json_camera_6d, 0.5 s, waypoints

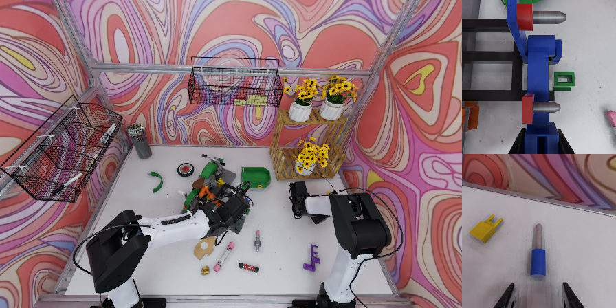R 411 243 879, 82 19 55, 29 70 -66, 40. L 17 244 799, 26 18 95, 88 36 -31, 24. Camera 818, 2 -70 -72
{"right": {"position": [0.411, 0.243, 0.879], "rotation": [0.504, -0.694, -0.514, 0.286, 0.696, -0.659], "gripper": 0.040}, "left": {"position": [0.017, 0.244, 0.799], "rotation": [0.399, -0.915, 0.061, 0.879, 0.363, -0.310], "gripper": 0.024}}

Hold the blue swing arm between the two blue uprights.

{"right": {"position": [0.411, 0.243, 0.879], "rotation": [0.505, -0.693, -0.515, 0.285, 0.697, -0.658], "gripper": 0.040}, "left": {"position": [0.018, 0.246, 0.802], "rotation": [0.394, -0.918, 0.051, 0.880, 0.361, -0.308], "gripper": 0.000}}
